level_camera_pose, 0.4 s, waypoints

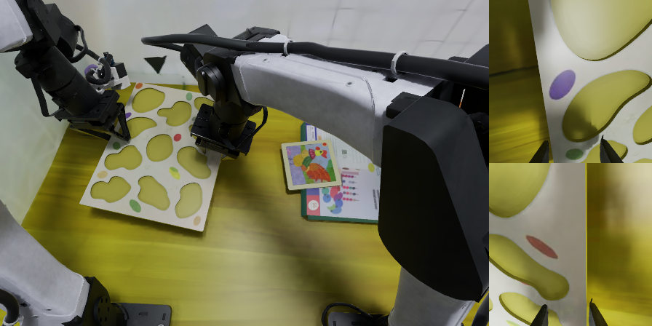R -63 473 256, -27 96 1, 93 27 -24, 31. L -262 463 289, 21 97 -11, 95 -23 -20, 40. Camera 549, -1 90 44, 100 1 0
R484618314473596501593527476031 L435616322521597489595477480040

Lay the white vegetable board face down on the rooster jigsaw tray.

R492609314460592502591540487031 L455612321532594494593467484040
